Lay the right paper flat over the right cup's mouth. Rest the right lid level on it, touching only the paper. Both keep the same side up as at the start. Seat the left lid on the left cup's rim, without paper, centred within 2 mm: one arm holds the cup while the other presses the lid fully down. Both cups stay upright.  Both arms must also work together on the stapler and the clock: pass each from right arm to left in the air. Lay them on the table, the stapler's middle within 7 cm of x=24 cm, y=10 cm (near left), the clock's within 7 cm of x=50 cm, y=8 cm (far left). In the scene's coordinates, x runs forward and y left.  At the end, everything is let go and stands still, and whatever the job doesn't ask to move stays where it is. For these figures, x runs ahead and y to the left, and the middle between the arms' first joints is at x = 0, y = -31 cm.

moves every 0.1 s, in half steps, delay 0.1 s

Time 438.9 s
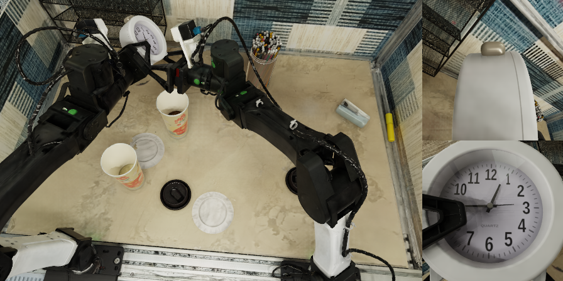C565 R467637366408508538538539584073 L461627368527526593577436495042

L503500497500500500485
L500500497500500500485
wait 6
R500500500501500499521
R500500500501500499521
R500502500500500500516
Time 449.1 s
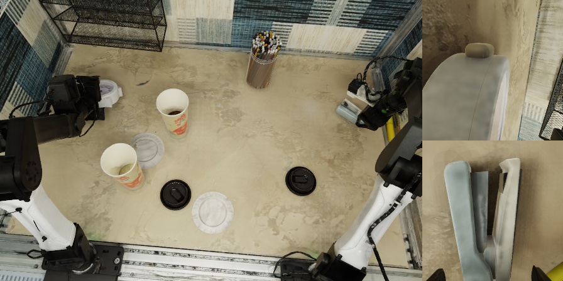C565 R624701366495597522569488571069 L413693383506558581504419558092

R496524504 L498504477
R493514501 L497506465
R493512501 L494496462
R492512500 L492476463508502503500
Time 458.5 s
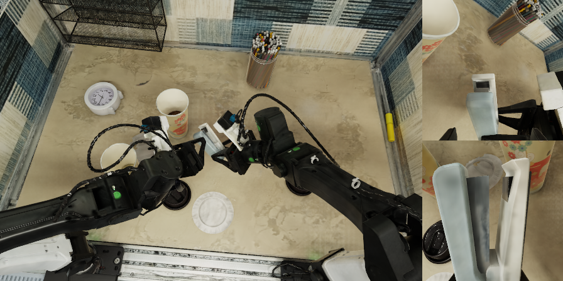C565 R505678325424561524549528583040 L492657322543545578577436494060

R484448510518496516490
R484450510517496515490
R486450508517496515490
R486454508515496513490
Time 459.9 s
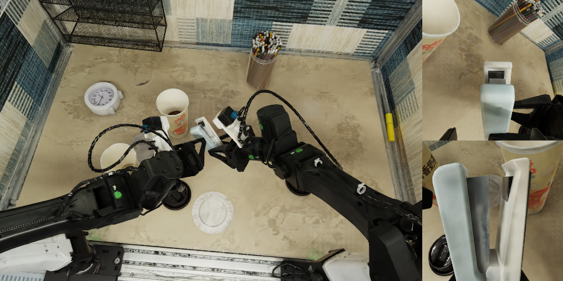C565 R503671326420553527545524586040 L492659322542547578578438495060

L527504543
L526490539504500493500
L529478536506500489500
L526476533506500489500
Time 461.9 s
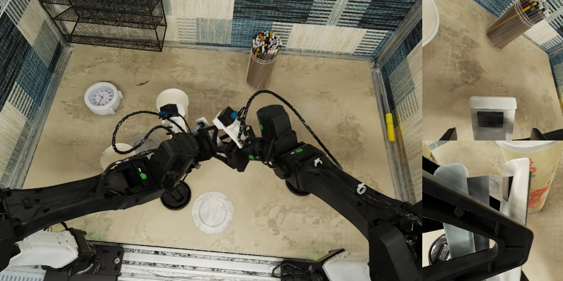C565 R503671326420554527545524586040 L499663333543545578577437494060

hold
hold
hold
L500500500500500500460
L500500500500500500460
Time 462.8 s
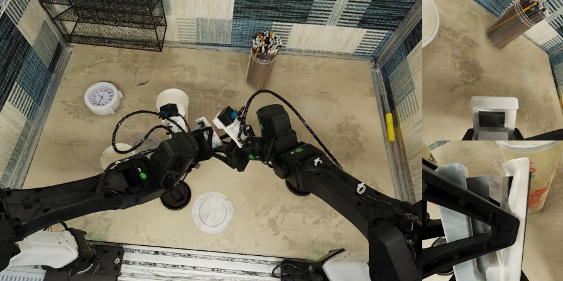C565 R503671326420554527545524586040 L499663334543546578577437494030

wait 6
R500500500500500500536
R500500500500500500536
R500500500500500500524
hold
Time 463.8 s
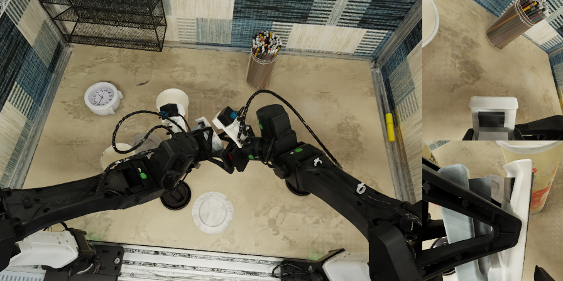C565 R503671326420554527545524586074 L499663334543546578577437494030

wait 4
R517490495
R531480489
R547470483
R556458477
R556456472 L490492507500504508490
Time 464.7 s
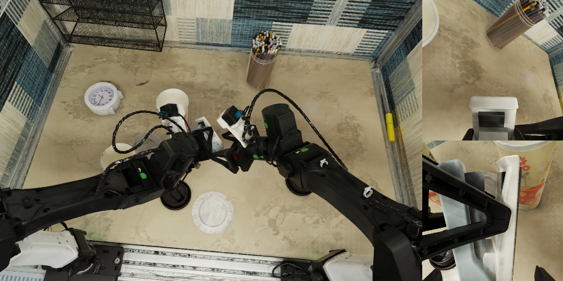C565 R508668326421554529547523585074 L499663334543546578577437494030

R553464466496496501500 L480484514498506518490
R535478470494494500500 L471456513499512523490
R518486475496494501500 L469428508502518523490
R505494479494494503500 L469414496504522521490
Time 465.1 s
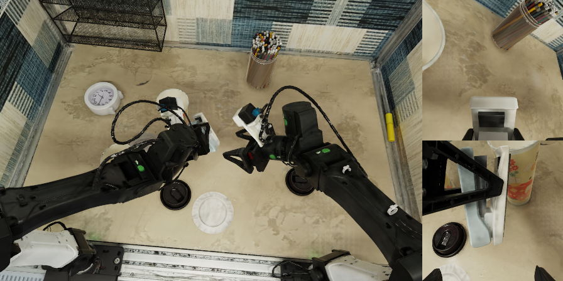C565 R514664324421554529547522586074 L496660337541550577582444492030

R503494483497496503500 L456416495504522521490
R503492486 L445432494502518526490
R502492487 L434444497501516527490
R503494489 L454468492499512523490
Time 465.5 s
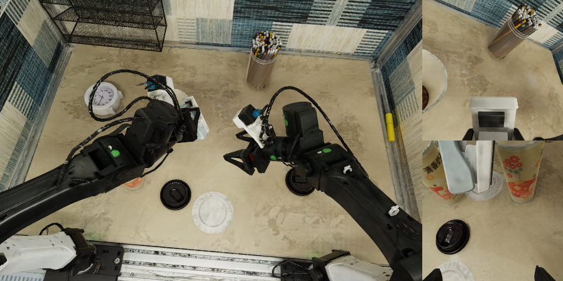C565 R514664322421554527546523586074 L488646339542550576586451485030

R502496493 L448472495498510521490
R502502496 L439474497497508523490
R502506496 L424466504498506524490
R501506499 L439466500501504516490
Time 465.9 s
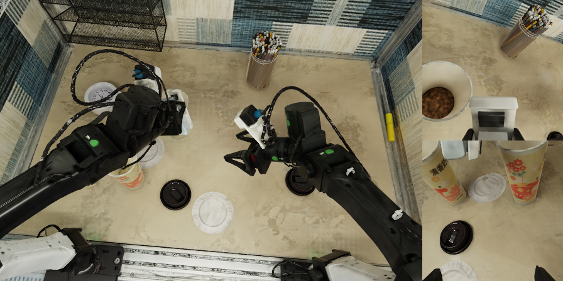C565 R514662322420553527545524586074 L479642341537556574591461485030

R501506499 L441472496500504517490
R501506499 L434484497497502520490
R501506499 L419484502494500522490
R501504499 L436484500497500517490
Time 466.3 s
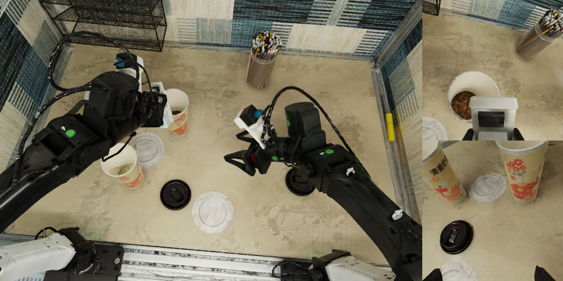C565 R514663322420553527545524586074 L468640344530560574594469487030

L436488494497502517490
L432496493492500518490
L417498497490498521490
L438494496494498517490
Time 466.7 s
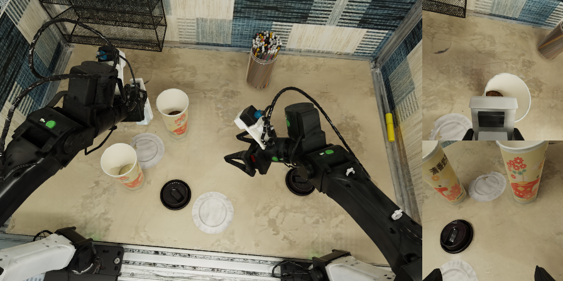C565 R514663321420553527545524586074 L456640345522565573597477491030

L442502492491500517490
L437514491487500518490
L420518494484496521490
L439512494488498517490
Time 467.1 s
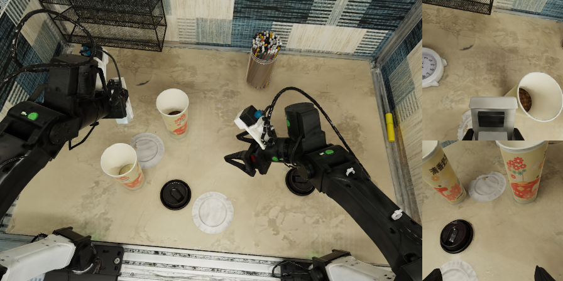C565 R514663321420553527545524586074 L444641346513570571599486497030

L448522492484500515490
L442532489478500515490
L427538490476498518490
L445528489481498512490
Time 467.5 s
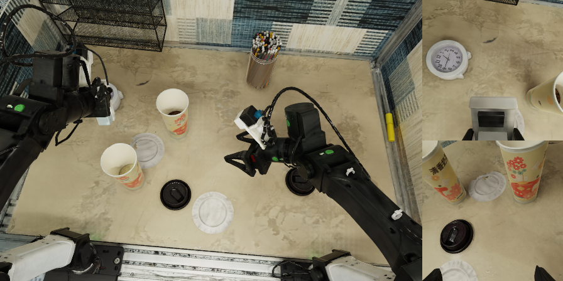C565 R514663321420554527545524586074 L433645346504576565600494502030

L452532485480502511490
L450536482477502511490
L435546482471500513490
L433556476467498512490
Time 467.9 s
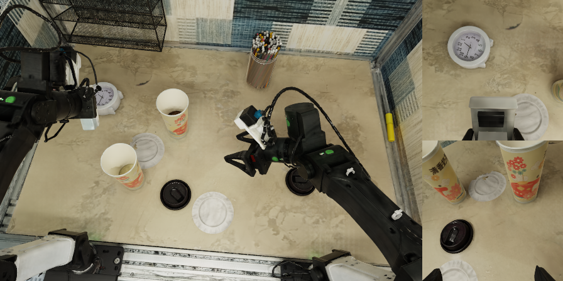C565 R514663321420554527545524586074 L423651345497583556600500505030

L437560472464500509490
L444556468466502508490
L449562463463504505490
L456566459460506502490
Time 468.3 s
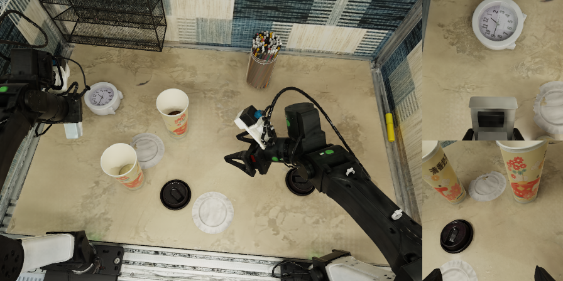C565 R514663321420554527545524586074 L412659343491590542600507507030

L464564460462506501490
L470570454459508498490
L474576450458508496490
L480570450462508495490
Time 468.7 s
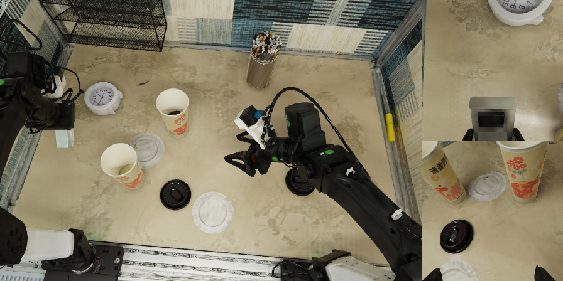C565 R514663321420554527545524586074 L405669340490596527599509505030

L487578443458510493490
L494584436455512490490
L500574442459510489490
L509578437458512488490
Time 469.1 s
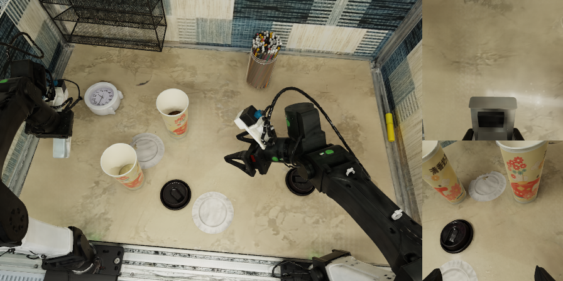C565 R514663321420554527545524586074 L401680335492599510600508500030

L516580435456514486490
L516568441462512486490
L515570449471508489490
L514562459480504491490
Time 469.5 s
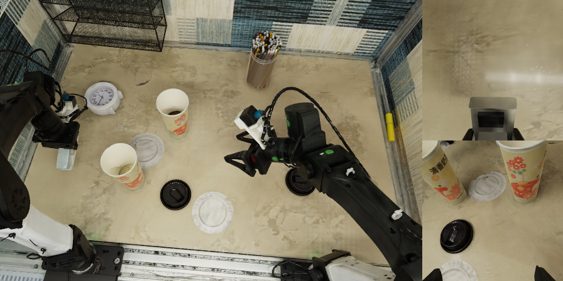C565 R514663321420554527545524586074 L402690331496600496600504494030

L512548466485502493490
L511546473487502493490
L509544475489500494490
L511540473490500496490
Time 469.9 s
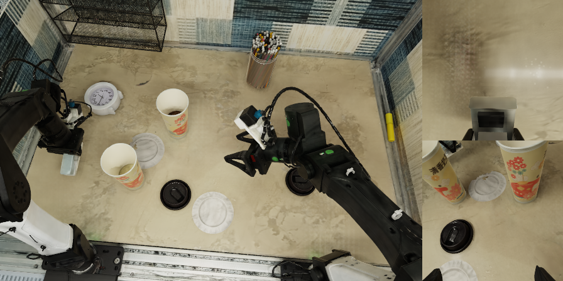C565 R514663321420554527545524586074 L402696330497600495600503492030

L511538471489500494490
L509532472489500494490
L511530473489500494490
L511528471489498494490
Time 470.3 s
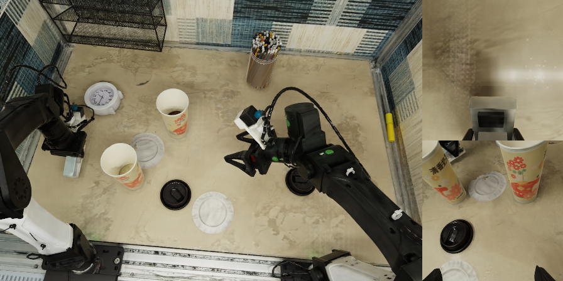C565 R514663321420554527545524586074 L402700330497600495600503492030

L511528468487498495490
L511528468487498495490
L511528468486498494490
L511522468486498494490
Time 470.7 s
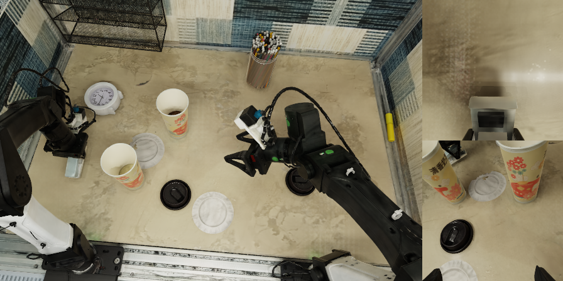C565 R514663321420554527545524586074 L402703330497600496600503492030

L511516468486498494490
L511514468486498494490
L512514466486498494490
L511514468486498494490
L512514466486498494490
L511514468487498495490
L511514468487500495490
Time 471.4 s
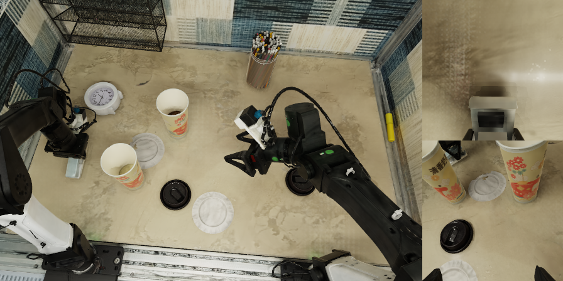C565 R514663321420554527545524586074 L402704330497600495600503492030

L511512471489500494490
L506506480493500496490
L500500500500500500490
hold
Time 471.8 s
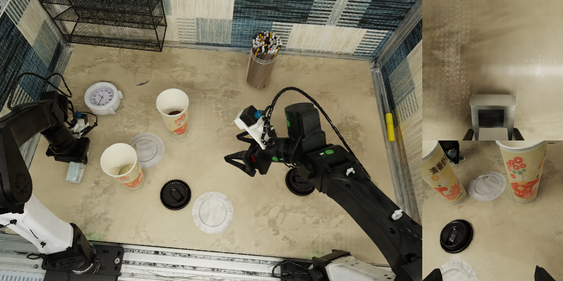C565 R514663321420554527545524586074 L403705327499600491600501492030

hold
hold
L500500500500500500540
L500500500500500500540
L500498503501500501540
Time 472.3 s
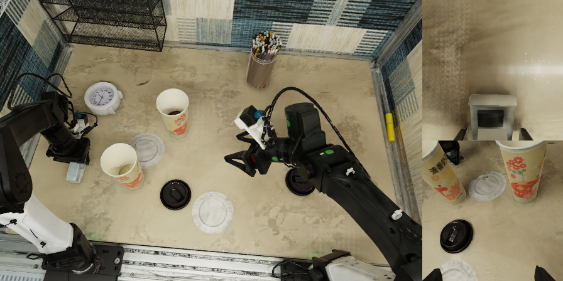C565 R514663321420554527545524586074 L403706326499599489600500492067

L497492508504500502519
L497490511504500502512
L497490511
L497490511
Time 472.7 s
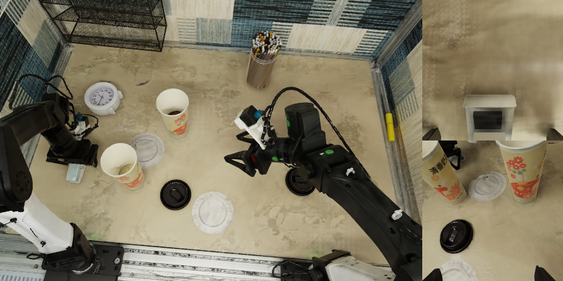C565 R514663321420554527545524586074 L404706326499599489600500492086

L497490511
L498492510
L498492507
L498494504
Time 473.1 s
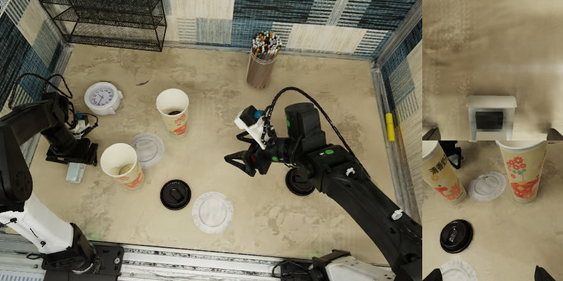C565 R514663321420554527545524586074 L403706327499599490600500492086

L498482504
L498468504
L500452506
L501444504
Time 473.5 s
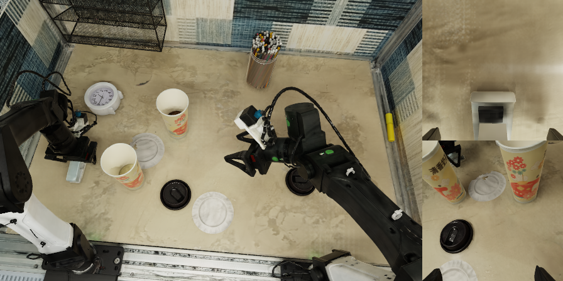C565 R514663321420554527545524586074 L403702328499600491600500492086

L501428501
L503418497499500501500
L505398509511498506500
L510384516524496510500
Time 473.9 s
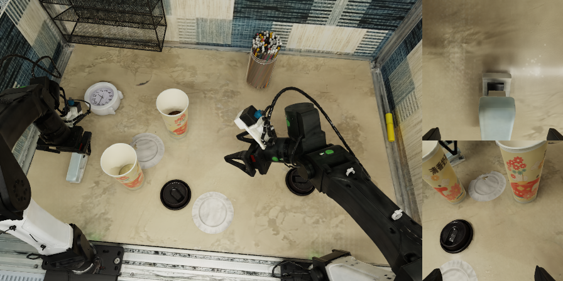C565 R514663321420554527545524586074 L402689331498600495600502493086

L521380522534496512500
L526382527538496514500
L538388528541496514500
L545392529542496512500
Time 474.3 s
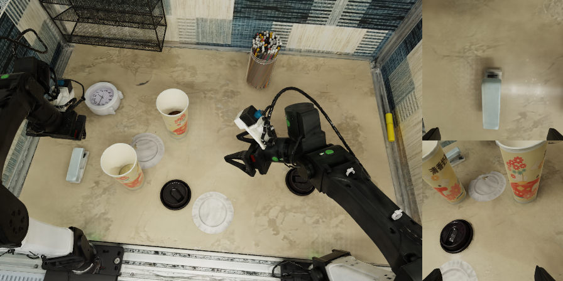C565 R514663321420554527545524586074 L408669335492598516599509494086

L559394527545496507500
L566392526548496504500
L580398520548498498500
L589402518547498494500
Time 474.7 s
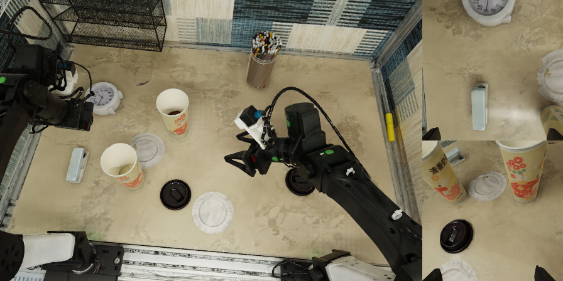C565 R514663321420554527545524586074 L420652337492592539599512493086

L584422516540498490500
L576436516536498488500
L570448516530498488500
L548462518524496491500
